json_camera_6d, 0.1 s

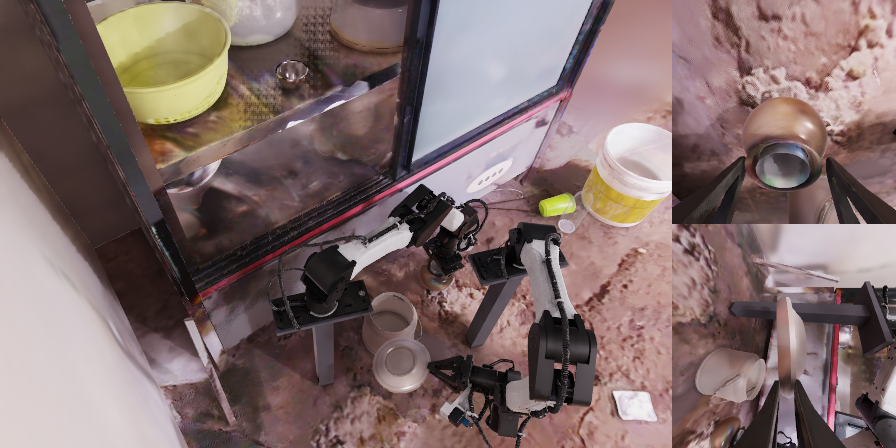R 228 339 1168, -91 -12 39, -23 -64 -73, 15. L 322 129 1546, 2 58 81, 47 71 -52, 80. Camera 1423, 0 -59 -81
{"right": {"position": [0.228, 0.339, 1.168], "rotation": [-0.341, 0.758, -0.556, -0.230, -0.641, -0.732], "gripper": 0.015}, "left": {"position": [0.322, 0.129, 1.546], "rotation": [0.880, -0.397, 0.261, 0.475, 0.708, -0.523], "gripper": 0.080}}

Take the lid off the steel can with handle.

{"right": {"position": [0.228, 0.339, 1.168], "rotation": [-0.341, 0.758, -0.556, -0.231, -0.641, -0.732], "gripper": 0.011}, "left": {"position": [0.317, 0.137, 1.549], "rotation": [0.880, -0.387, 0.275, 0.475, 0.705, -0.526], "gripper": 0.080}}
